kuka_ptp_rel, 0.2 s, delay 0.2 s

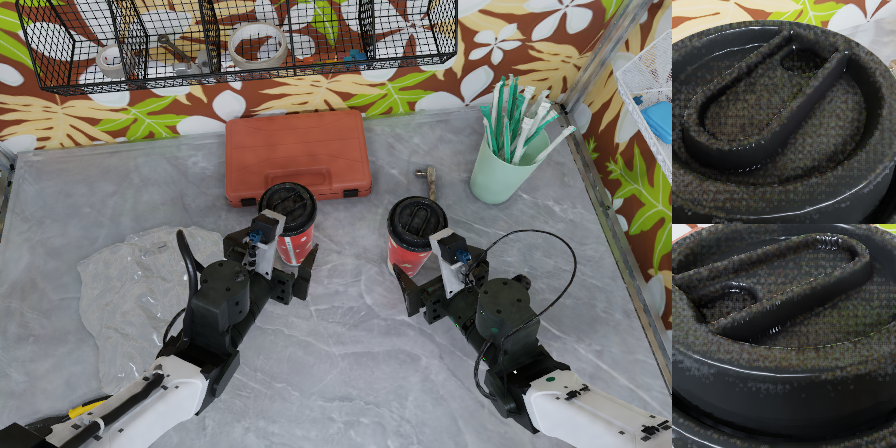R joints 16 92 29 43 -4 -2, 404 -178 111, 88 32 -34, 35 -94 0, 91. L joints -30 111 56 36 0 0, 457 33 121, 81 -49 -33, -52 -86 0, 91. Camera 148 -7 799, 43 -6 -90, -13 -99 0

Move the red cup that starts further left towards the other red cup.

R: PTP_REL {A1 0.21, A2 1.02, A3 1.15, A4 -0.24, A5 0.19, A6 0.06}
L: PTP_REL {A1 0.11, A2 1.17, A3 1.13, A4 0.59, A5 0.16, A6 -0.08}
